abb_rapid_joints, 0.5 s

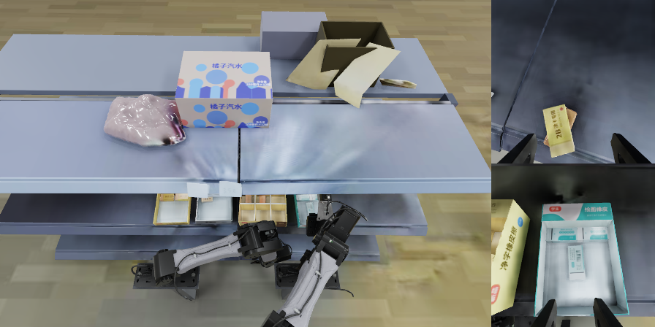R joints -37 23 19 -47 -24 -28, 179 -270 91, 70 0 -71, 0 -100 0, 35. L joints -74 176 90 -1 -38 -91, 201 -91 -306, 60 13 -79, 27 -96 5, 70. Camera -169 -17 971, 54 -1 -84, 0 -100 1
T_ROB_R: MoveAbsJ [-36.5,22.6,18.8,-47.3,-24.1,-27.6], vmax, fine, tool0;
T_ROB_R: g_MoveTo 34.5;
T_ROB_L: MoveAbsJ [-74.3,176.0,89.6,-1.1,-37.5,-91.1], vmax, fine, tool0;
T_ROB_L: g_MoveTo 69.5;

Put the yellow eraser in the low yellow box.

T_ROB_R: g_MoveTo 34.4;
T_ROB_L: MoveAbsJ [-74.2,181.7,95.1,-4.8,-39.3,-93.8], vmax, fine, tool0;
T_ROB_L: g_MoveTo 69.4;
